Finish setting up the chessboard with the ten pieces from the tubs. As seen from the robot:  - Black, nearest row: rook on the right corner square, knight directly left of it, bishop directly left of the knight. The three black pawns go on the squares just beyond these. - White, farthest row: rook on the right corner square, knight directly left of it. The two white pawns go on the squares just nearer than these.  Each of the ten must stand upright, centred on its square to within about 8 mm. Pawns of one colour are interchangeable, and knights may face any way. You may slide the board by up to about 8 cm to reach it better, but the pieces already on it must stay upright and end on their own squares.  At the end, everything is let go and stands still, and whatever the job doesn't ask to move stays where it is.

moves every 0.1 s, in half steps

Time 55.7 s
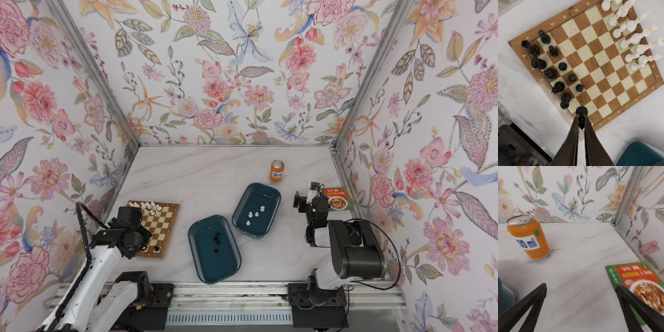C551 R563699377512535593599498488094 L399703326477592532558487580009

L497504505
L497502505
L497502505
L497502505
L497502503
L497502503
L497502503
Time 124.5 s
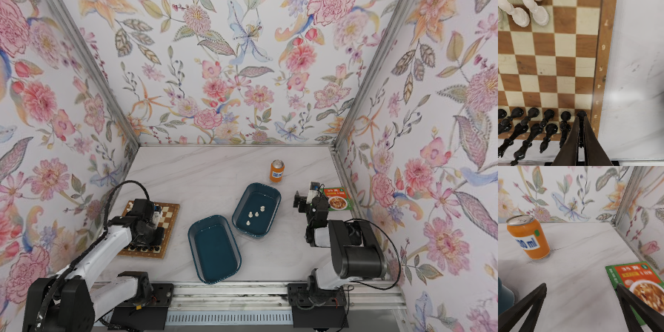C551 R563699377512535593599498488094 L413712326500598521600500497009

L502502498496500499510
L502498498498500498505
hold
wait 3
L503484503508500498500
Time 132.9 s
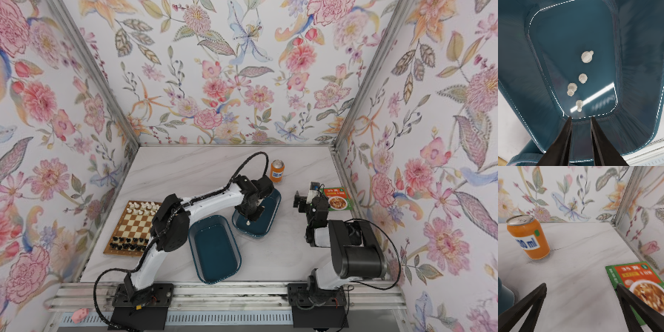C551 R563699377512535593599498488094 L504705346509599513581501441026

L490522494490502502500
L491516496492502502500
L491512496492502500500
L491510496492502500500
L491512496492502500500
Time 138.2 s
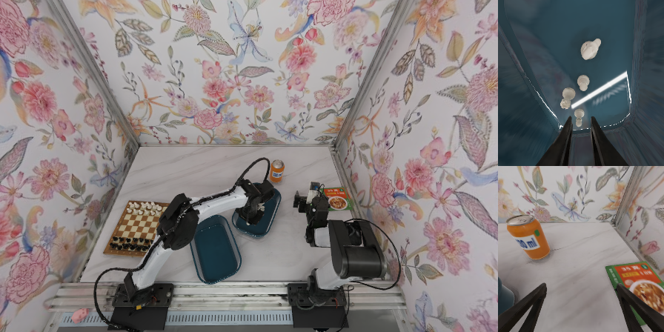C551 R563699377512535593599498488094 L503714345504600508580502440026

L489508496
L490508494
L492508494
L492508492
L492508494
L492508494
L492508494
L492508494
L493508489
L493506487
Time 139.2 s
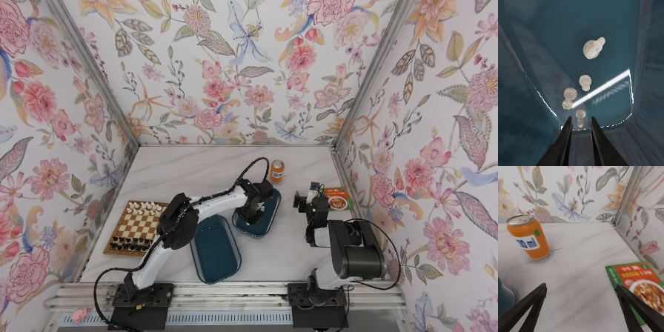C551 R563699377512535593599498488094 L503715345503600507580501441026

L493506489
L496504491
L498500492
L498500492
L500500492
L498500492
L498500492
L498500492
L500500492
L500500492
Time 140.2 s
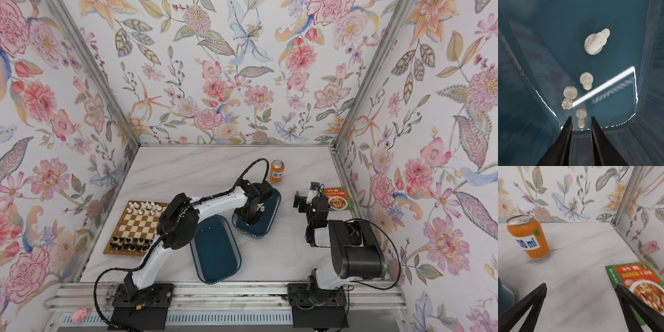C551 R563699377512535593599498488094 L502715345503600506580502441026

L501500494
L501498494
L501498494
L501498494
L501498494
L501498494
L501498496
L500496498
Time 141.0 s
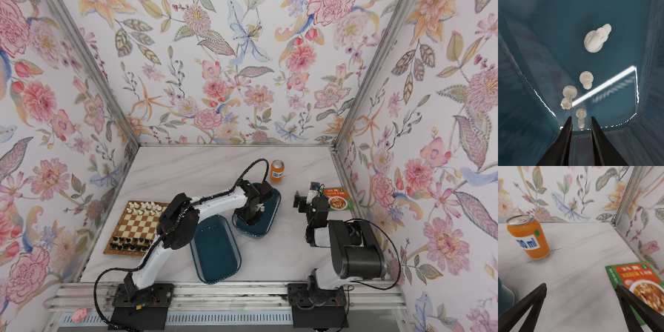C551 R563699377512535593599498488094 L502716344502600505580501441026

L500496498
L500496500
L502494502
L502492502
L504492501
L504492501
L502492502
L502492502502502498495
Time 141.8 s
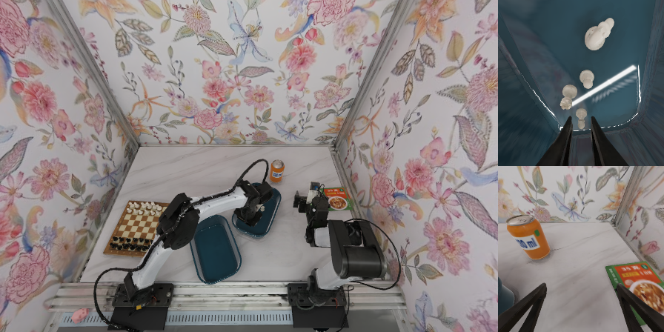C551 R563699377512535593599498488094 L501716344502600505580501441025

L502492502502502498495
L502492502502502498494
L502492502502502498494
L502492502502502500494
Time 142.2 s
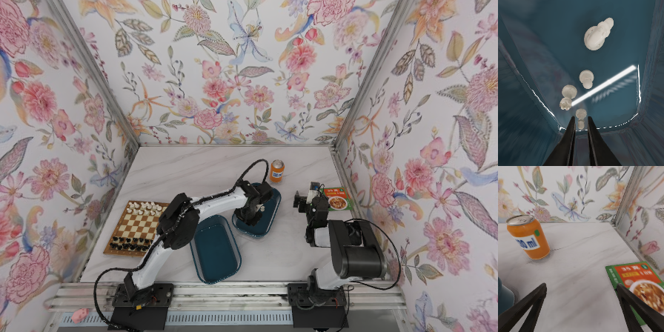C551 R563699377512535593599498488094 L501716344502600505580501440016

L502492502502502500494
L502492502502500500494
L503492503502500500495
L503492503502500500495
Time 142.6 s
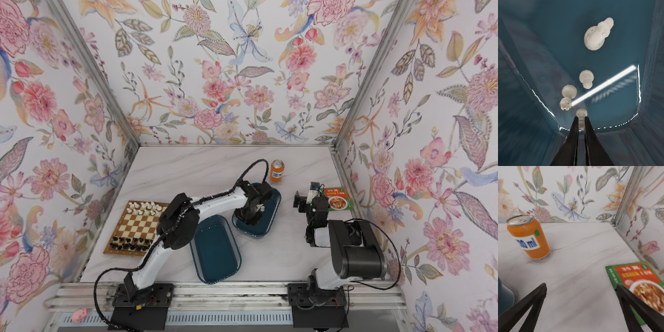C551 R563699377512535593599498488094 L501716344502600505580501440009

L503492503502500498495
L503492503502500498495
L503492503502500500495
L502492502502502500495
L505476503503502495507
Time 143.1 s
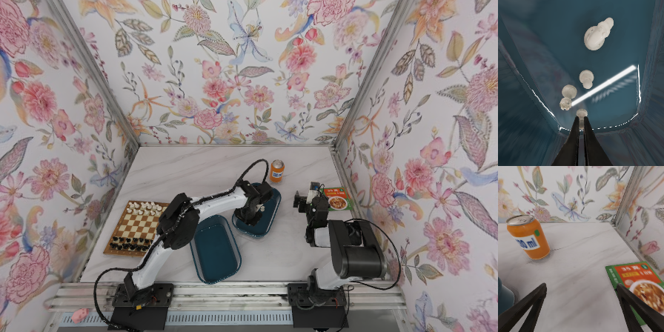C551 R563699377512535593599498488094 L501716344502600505580501440007

L505460505506500492500
L508446506508500490500
L510432508511502485500
L512422508513500485500
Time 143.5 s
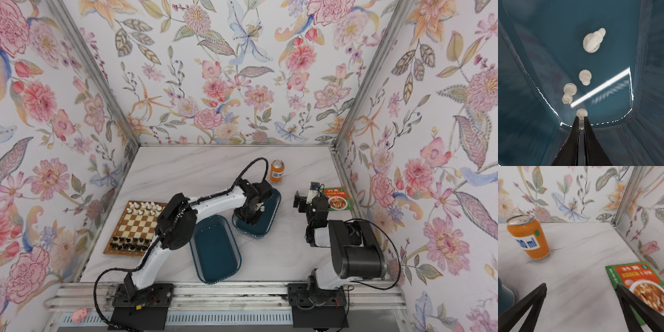C551 R563699377512535593599498488094 L502713345505600507580500440007

L512420508513502483500
L510420508511502485500
L506420507508500490500
L494398508508500492500
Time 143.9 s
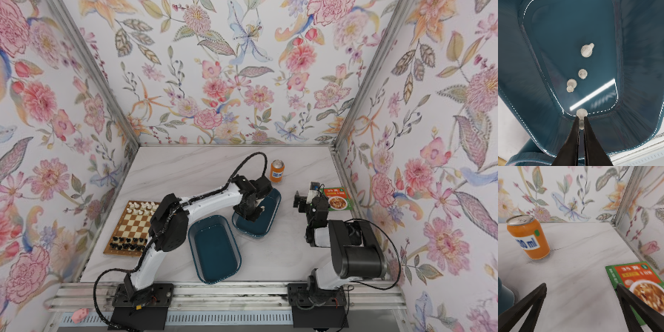C551 R563699377512535593599498488094 L503705345509599510580499440007

L482374510508500492500
L454376512510500492500
L429390514510496492500
L415412515509494494500
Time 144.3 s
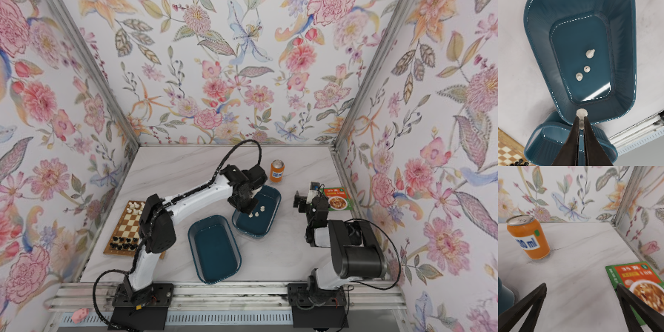C551 R563699377512535593599498488094 L497690347513598514581497441007

L408448512508492498500
L408472512506492499500
L408486512508492498500
L415482521511492493500
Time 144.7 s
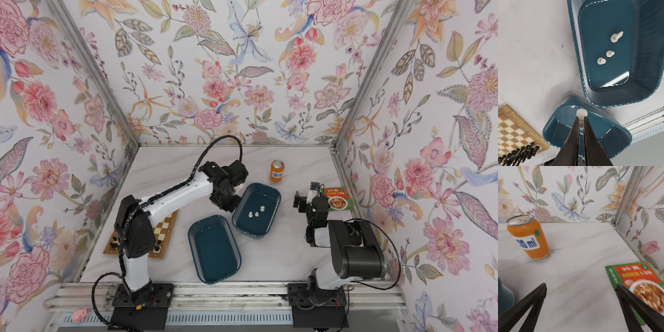C551 R563699377512535593599498488094 L481688346510599513584499446007

L418478527514490491500
L422476528516490490500
L422478526517488492500
L420482526515488493500
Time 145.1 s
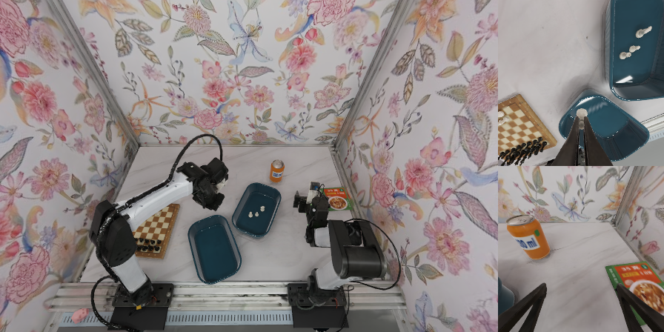C551 R563699377512535593599498488094 L467687349510598517588499453007

L418484527515486495500
L416484527515484495500
L417484525515484495500
L417484525515484495500
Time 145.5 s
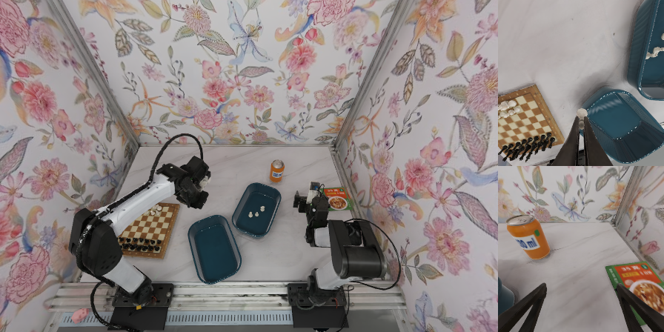C551 R563699377512535593599498488094 L452687351509597520593499462007

L445484520514490497500
L445486520514490497500
L439486522514488497500
L421488522514482497500
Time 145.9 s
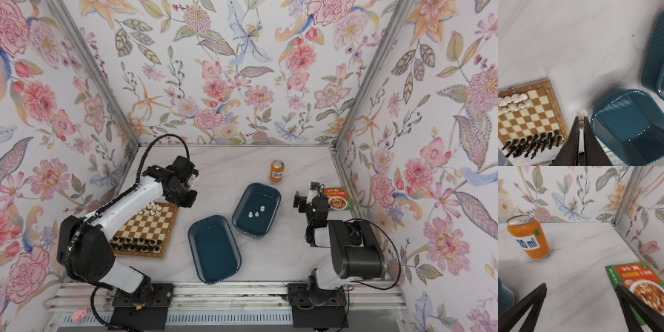C551 R563699377512535593599498488094 L442687353508597523595499470007

L409486524516478498500
L413486524516480498500
L415486523514480499500
L445486520512488499500
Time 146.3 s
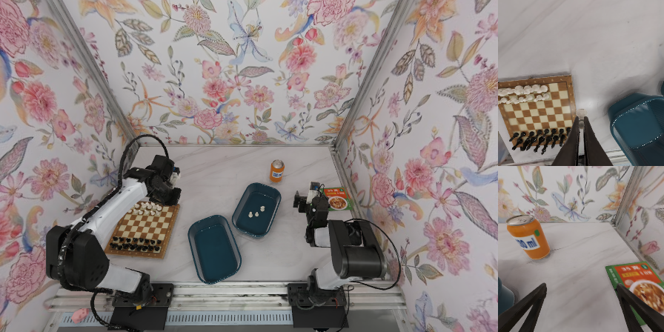C551 R563699377512535593599498488094 L427687355504596527599500484007

L445490520512486499500
L436494518512484499500
L418496520512478499500
L418514520511476502500
